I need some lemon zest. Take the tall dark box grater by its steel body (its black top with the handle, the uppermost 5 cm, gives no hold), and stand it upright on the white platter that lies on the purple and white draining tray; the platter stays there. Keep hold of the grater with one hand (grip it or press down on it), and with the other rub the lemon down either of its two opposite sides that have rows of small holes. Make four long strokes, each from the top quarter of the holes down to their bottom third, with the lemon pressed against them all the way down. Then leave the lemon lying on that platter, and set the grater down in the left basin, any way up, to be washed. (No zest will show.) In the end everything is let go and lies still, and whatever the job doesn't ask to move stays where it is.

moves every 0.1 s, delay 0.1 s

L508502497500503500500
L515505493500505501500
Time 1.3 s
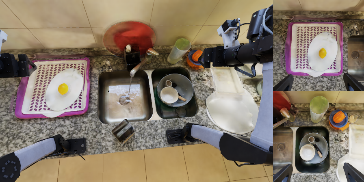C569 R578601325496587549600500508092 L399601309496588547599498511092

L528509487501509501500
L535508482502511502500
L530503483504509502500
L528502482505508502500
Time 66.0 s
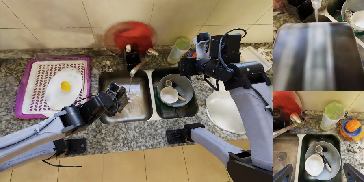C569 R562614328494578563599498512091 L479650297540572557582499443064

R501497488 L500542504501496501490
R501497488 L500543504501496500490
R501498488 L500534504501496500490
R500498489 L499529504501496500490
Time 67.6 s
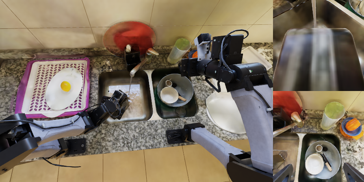C569 R562613327493578563599499513091 L481673299543569559583497444091

R500499493 L480526491494497511500
R500499493 L477517486494497511500
R500499493 L474509481493497511500
R500500493 L469499474493497511500
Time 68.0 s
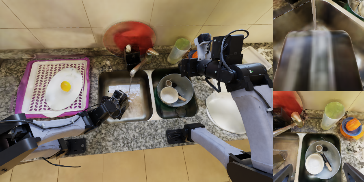C569 R562613326493578563599499513091 L482672299543568559582497443091

R500500495 L463496469493497512500
R500502497 L458498465492496515500
R500503499 L453503464490496518500
R500503499 L456515472490495520500
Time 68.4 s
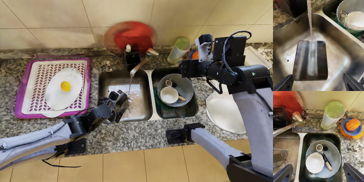C569 R562612325492577563599499514091 L481659292549563560581493442091

R500503499 L458510478491494520500
R500503499 L463500480492495519500
R500503499 L468490482493495516500
R500503499 L470481485494495514500
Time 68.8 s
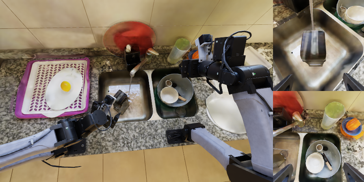C569 R562613325492577563599499514091 L476653286546567558581495442091

R500503499 L468485486494495516500
R500503499 L467488486494496517500
R500503499 L469497488494496517500
R500502499 L470501490494496516500
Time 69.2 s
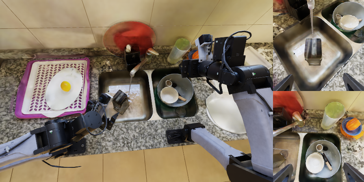C569 R562613325492577563599499514091 L474640283547566559582493443091

R500502499 L472503491494496516500
R500502499 L474501491495496515500
R500502500 L477500492496496514500
L477503493496496514500
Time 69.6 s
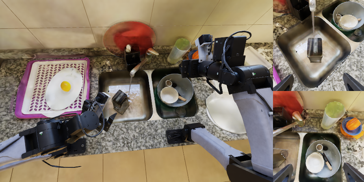C569 R562613325492577563599499514091 L473635282545568557582494443091

R500502500 L477508495496496514500
L477508495496496513500
L478508495497496513500
L479506495497496512500
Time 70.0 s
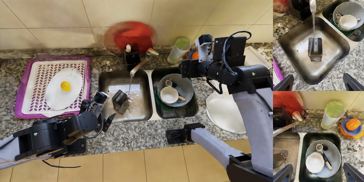C569 R562613325492577563599499514091 L472632281544570557582495443091

L480504495497497512500
L480506496497497512500
L480509497497497512500
L481512497497497512500
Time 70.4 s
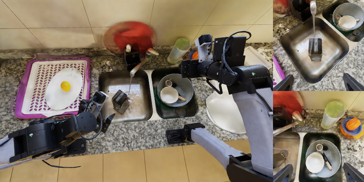C569 R562613325492578563599499514091 L471630280544570557582495443091

L481513497497497512500
L481513497497497511500
L482513497497497511500
L482513497497497511500
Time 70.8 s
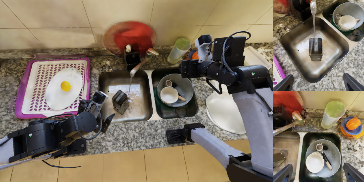C569 R562613325492578562599499514091 L471630280543570557582495443091

L482514497497497512500
L482514497497497512500
L482514497497497512500
L482514497497497512500
L482514497497497512500
L483513497497497511500
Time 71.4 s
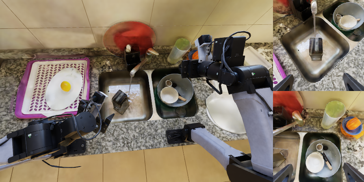C569 R562613325492578562599499514091 L471630280543570557582495444091

L486512498497497510500
L488510498498498508500
L489509498498499507500
L490508497498500507500
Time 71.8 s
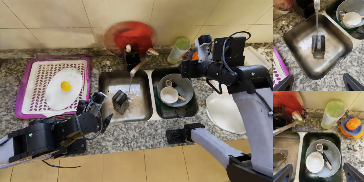C569 R562613325492578562599499514091 L469631280539572557584498445091

L491508497498500506500
L491508497498500506500
L491508498498500506500
L491508498498500506500
L491508497498500506500
L491508497498500506500
L491508498498500506500
L491508498498500506500
L491508497498500506500
L491508497498500506500
L491508498498500506500
L491508498498500506500
L491508497498500506500
L491508497498500506500
L491508497498500506500
L491508497498500506500
L491508497498500506500
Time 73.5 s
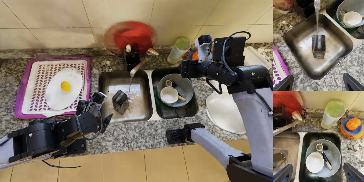C569 R562613325492578562599499514091 L469631280538573557584499446091

L492507498499500505500
L495505499499500504500
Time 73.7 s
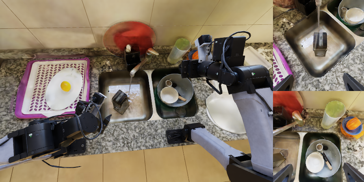C569 R562613325492578562599499514091 L467632280536574556584500446091

done
